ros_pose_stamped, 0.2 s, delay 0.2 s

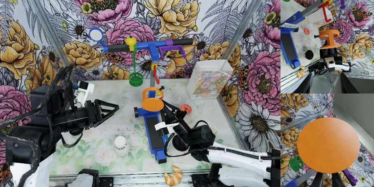R 230 -29 380, 66 60 45, -7 -55 83, 15. L 155 157 455, 44 -83 -35, -18 -46 87, 49. Camera -109 72 860, 64 -2 -77, -3 -100 0
right_pose: {position: {x: 0.2305, y: -0.0292, z: 0.3803}, orientation: {x: 0.295, y: 0.432, z: 0.829, w: 0.198}}
right_gripper: {position: 0.0155}
left_pose: {position: {x: 0.1554, y: 0.1570, z: 0.4546}, orientation: {x: 0.820, y: 0.041, z: 0.243, w: 0.516}}
left_gripper: {position: 0.0491}

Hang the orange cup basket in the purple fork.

right_pose: {position: {x: 0.2104, y: 0.0087, z: 0.3948}, orientation: {x: 0.186, y: 0.462, z: 0.847, w: 0.187}}
right_gripper: {position: 0.0000}
left_pose: {position: {x: 0.1553, y: 0.1570, z: 0.4543}, orientation: {x: 0.820, y: 0.041, z: 0.243, w: 0.516}}
left_gripper: {position: 0.0498}
